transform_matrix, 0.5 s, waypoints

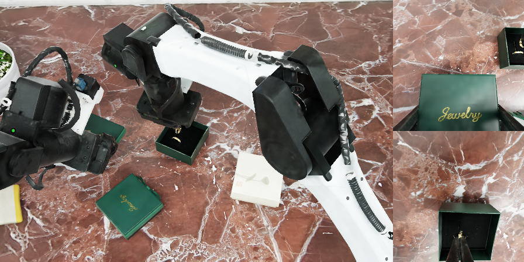R 341 21 56, 13 -13 -98, -40 -91 7, 3. L 294 175 78, 57 -27 -77, -43 -90 0, 84. Camera -119 -12 727, 55 0 -83, -1 -100 0
right matrix: 0.906 -0.401 0.134 0.341 -0.384 -0.913 -0.135 0.021 0.177 0.071 -0.982 0.056; gripper: 0.003
left matrix: 0.699 -0.429 0.572 0.294 -0.331 -0.903 -0.273 0.175 0.634 0.002 -0.774 0.078; gripper: 0.084

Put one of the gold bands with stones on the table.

right matrix: 0.899 -0.403 0.170 0.347 -0.391 -0.915 -0.098 0.026 0.195 0.022 -0.981 0.074; gripper: 0.000
left matrix: 0.699 -0.429 0.572 0.294 -0.331 -0.903 -0.273 0.175 0.634 0.001 -0.773 0.078; gripper: 0.082
